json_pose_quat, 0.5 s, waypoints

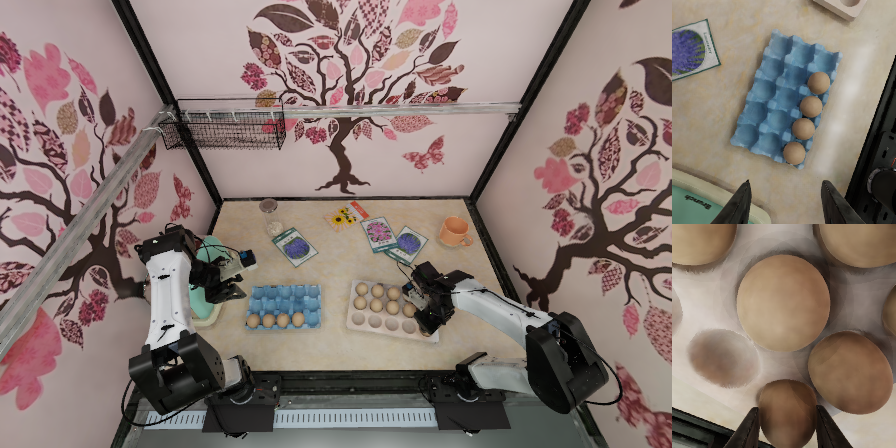R 159 -231 52, -4 -1 -100, 56 -83 -1, 38. L 209 307 219, 17 -44 -88, -93 -36 1, 50. Camera -131 43 888, 64 0 -77, -1 -100 -1
{"right": {"position": [0.159, -0.231, 0.052], "rotation": [0.000, -0.956, -0.294, 0.020], "gripper": 0.038}, "left": {"position": [0.209, 0.307, 0.219], "rotation": [0.140, 0.801, -0.547, 0.200], "gripper": 0.050}}

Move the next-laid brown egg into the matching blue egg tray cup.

{"right": {"position": [0.157, -0.233, 0.063], "rotation": [0.007, -0.956, -0.293, -0.030], "gripper": 0.033}, "left": {"gripper": 0.049}}
